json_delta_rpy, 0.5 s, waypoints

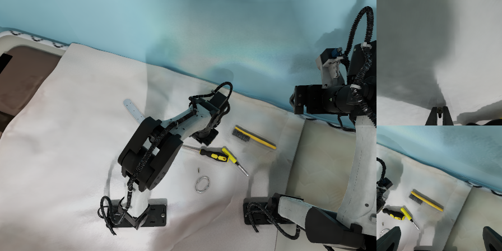R 273 -272 318, 45 2 -89, 1 -100 -2, 94. L 274 5 17, 1 1 -100, -65 -76 -2, 7. Camera -7 53 867, 36 0 -93, -2 -100 -1

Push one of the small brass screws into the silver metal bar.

{"right": {"position": {"x": 1.1, "y": 23.3, "z": -20.4}, "rotation": {"roll": 1.1, "pitch": 2.0, "yaw": -3.6}, "grip": 0.55}, "left": {"position": {"x": 1.0, "y": -3.3, "z": 22.4}, "rotation": {"roll": -0.5, "pitch": -1.3, "yaw": 0.3}, "grip": 0.27}}
